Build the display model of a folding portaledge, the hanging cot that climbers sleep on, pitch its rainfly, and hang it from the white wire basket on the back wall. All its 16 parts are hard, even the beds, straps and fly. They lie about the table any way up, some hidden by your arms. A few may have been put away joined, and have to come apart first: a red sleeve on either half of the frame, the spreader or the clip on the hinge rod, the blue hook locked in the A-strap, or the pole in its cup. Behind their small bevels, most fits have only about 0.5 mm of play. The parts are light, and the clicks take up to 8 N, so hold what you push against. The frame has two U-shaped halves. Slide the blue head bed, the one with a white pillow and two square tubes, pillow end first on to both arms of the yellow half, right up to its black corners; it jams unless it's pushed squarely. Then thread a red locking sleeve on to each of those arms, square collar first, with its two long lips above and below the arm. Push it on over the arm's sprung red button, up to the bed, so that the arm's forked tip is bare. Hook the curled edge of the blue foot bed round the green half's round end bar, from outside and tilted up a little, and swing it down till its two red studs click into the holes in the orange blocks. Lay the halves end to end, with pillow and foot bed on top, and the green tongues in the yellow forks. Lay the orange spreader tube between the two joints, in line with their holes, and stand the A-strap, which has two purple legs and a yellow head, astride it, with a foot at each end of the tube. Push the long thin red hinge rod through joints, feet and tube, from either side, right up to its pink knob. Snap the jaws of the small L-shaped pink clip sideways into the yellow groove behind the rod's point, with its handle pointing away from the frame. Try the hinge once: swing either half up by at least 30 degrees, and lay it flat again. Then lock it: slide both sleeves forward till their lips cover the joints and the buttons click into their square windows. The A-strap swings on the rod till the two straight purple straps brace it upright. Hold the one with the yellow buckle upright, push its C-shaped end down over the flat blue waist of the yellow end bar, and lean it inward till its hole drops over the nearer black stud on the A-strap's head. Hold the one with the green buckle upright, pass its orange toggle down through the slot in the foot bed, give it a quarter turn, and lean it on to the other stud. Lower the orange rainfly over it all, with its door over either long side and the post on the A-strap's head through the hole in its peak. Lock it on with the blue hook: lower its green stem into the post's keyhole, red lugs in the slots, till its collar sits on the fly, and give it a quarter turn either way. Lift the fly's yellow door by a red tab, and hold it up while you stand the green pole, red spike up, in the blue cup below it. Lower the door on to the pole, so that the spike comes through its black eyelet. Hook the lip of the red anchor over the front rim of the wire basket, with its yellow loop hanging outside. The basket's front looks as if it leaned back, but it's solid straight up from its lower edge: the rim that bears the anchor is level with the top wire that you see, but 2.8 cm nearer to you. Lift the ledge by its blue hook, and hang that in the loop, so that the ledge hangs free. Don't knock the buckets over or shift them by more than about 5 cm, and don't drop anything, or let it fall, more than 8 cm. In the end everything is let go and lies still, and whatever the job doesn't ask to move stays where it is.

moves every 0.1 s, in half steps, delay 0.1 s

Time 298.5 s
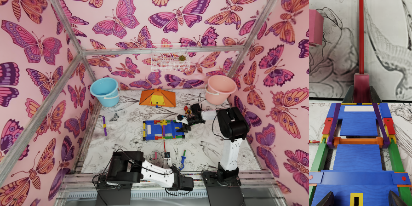C551 R536709365418557495494501600066 L515714298498584554600498506018

R505510493
R505510493
R505510493 L500500502
R505512493 L501500506502500500490
R505510493 L502500510
R505512493 L502500512
R505512493 L500500514
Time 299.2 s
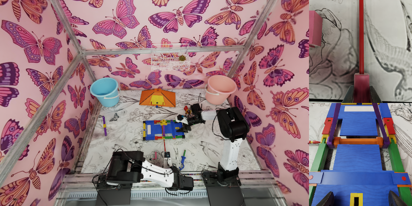C551 R536709365418557495494501600066 L516714298499584554600498506018

R505510493 L500500514
R505510493 L500500514
R505512493 L502498514
R505512493 L502498510
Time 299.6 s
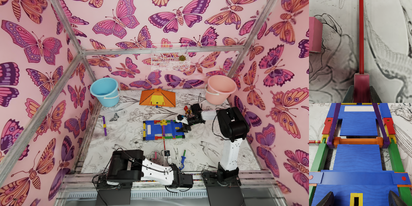C551 R536709365418557495494501600066 L516714300498584554600498506018

R505510493 L501498506
R505512493 L502496502
R505512493
R505510493 L502496500
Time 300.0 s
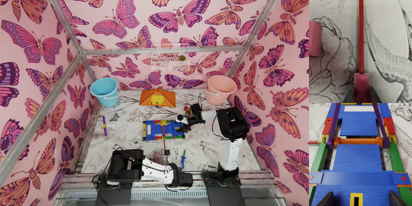C551 R536709365418557495494501600066 L516714301498584554600498506018

R505510493
R505512493 L502496500
R505512493 L502496500
R505512493
R505510493
R505512493
R505510493
R505510493
R505510493
R505512493
R505510493
R505512493 L501498504
R505512493 L500498510
R505512493 L500498512
R505510493 L500500514
R505510493 L499500516
R505510493 L500500514
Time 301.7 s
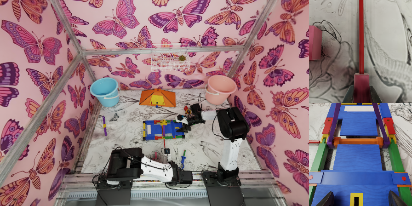C551 R536709365418557495494501600066 L516713303498584554600498506018

R505512493 L499502516
R505512493 L499502516
R505512493 L499502516
R505510493 L499502516
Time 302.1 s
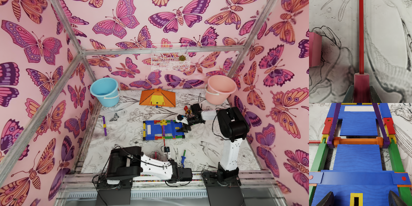C551 R536709365418557495494501600066 L516713305498585553600498507018

R505510493 L499502516
R505510493 L500502514
R505510493 L499502516
R505510493 L499502518
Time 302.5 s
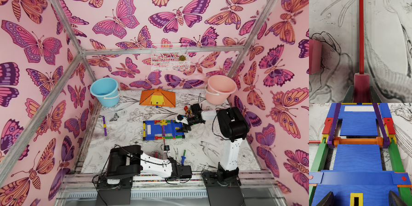C551 R536709365418557495494501600066 L516713307498585553600498507018

R505510493 L501502516
R505510493 L500502510
R505510493 L501502506
R505510493 L501502506
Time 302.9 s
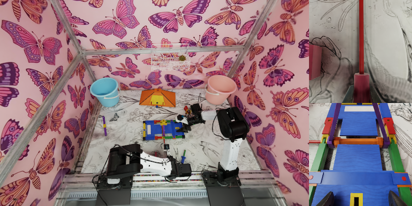C551 R536709365418557495494501600066 L515713309498585553600498506018

R505510493 L501502506
R505512493 L501502506
R505510493 L501502506
R505510493 L503502504
R505510493
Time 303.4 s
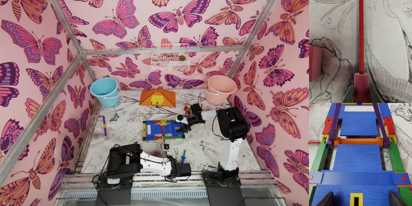C551 R536709365418557495494501600066 L515714309498585553600498506018

R505510493
R505510493
R505510493 L501502506
R505510493 L500502512
R505510493 L501502518
R505510493 L501500518
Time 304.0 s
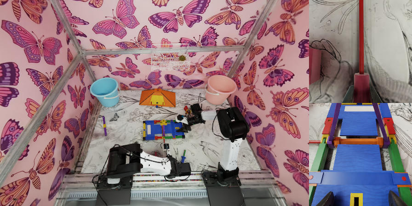C551 R536709365418557495494501600066 L515714310498584554600498506018

R505510493 L499500518
R505510493 L499500516
R505512493 L499500518
R505510493 L501498516
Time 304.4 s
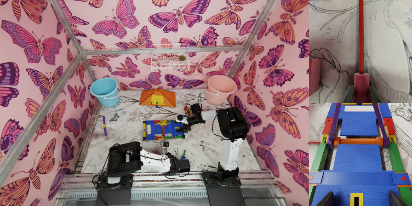C551 R536709365418557495494501600066 L515714313498584554600498506018

R505510493 L500498514
R505510493 L500498514
R505510493 L501498516
R505512493 L501498516
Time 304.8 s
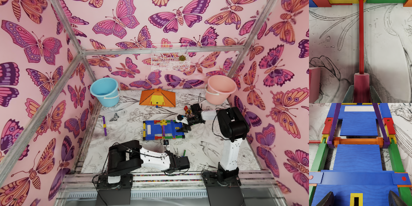C551 R536709365418557495494501600066 L515714316498584554600498506018

R505510493 L501498516
R505510493 L500498514
R505510493 L501498516
R505510493 L502498514
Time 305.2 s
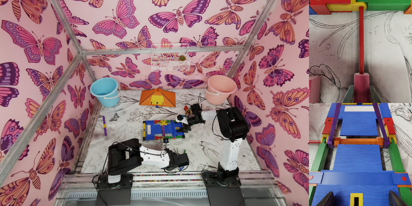C551 R536709365418557495494501600066 L515714319498584554600498506018

R505510493 L501498516
R505512493 L501500516
R505510493 L501500518
R505512493 L503498518
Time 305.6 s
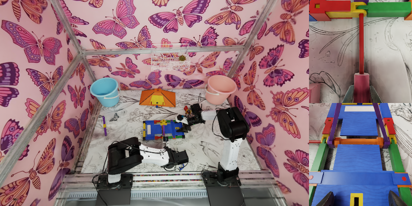C551 R536709365418557495494501600066 L515714321498584554600499506018

R505510493 L503498518
R505510493 L503498518
R505510493 L504498520
R505510493 L503500518
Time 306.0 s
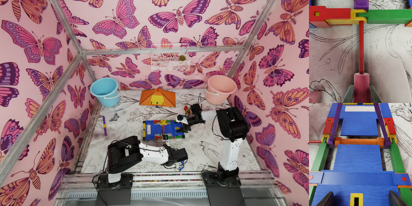C551 R536709365418557495494501600066 L514714324498584554600499505018

R505510493 L505500519
R505510495 L505498519
R505510495 L506498521
R505510495 L506498521
